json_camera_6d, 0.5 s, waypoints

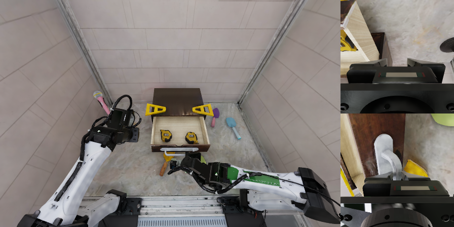R 93 221 669, -24 -17 96, 1 98 17, 14. L -191 105 647, 5 12 99, -100 -6 6, 36. Camera 811, 0 -64 -77
{"right": {"position": [0.093, 0.221, 0.669], "rotation": [0.972, -0.054, 0.230, 0.014, 0.985, 0.173], "gripper": 0.014}, "left": {"position": [-0.191, 0.105, 0.647], "rotation": [-0.069, 0.991, -0.118, -0.996, -0.063, 0.056], "gripper": 0.036}}

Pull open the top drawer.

{"right": {"position": [0.094, 0.229, 0.665], "rotation": [0.967, -0.047, 0.251, 0.008, 0.988, 0.154], "gripper": 0.000}, "left": {"position": [-0.191, 0.105, 0.647], "rotation": [-0.069, 0.991, -0.118, -0.996, -0.063, 0.056], "gripper": 0.037}}
